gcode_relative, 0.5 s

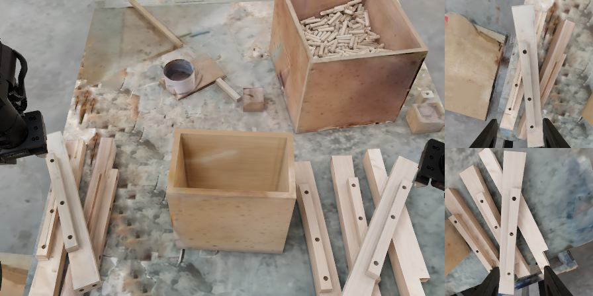R 374 -333 218, 20 2 -98, -32 -94 -8, 47. L 375 381 222, 21 8 -97, 37 -93 0, 48. Camera -71 -8 882, 60 5 -80, 9 -100 0

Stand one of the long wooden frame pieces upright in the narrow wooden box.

T1 G91 G1 X38.5 Y-1.5 Z-40.9 A0.5 B2.1 C-2.3 S43.7
T2 G91 G1 X38.0 Y9.8 Z-41.4 A-0.3 B1.8 C2.6 S43.9
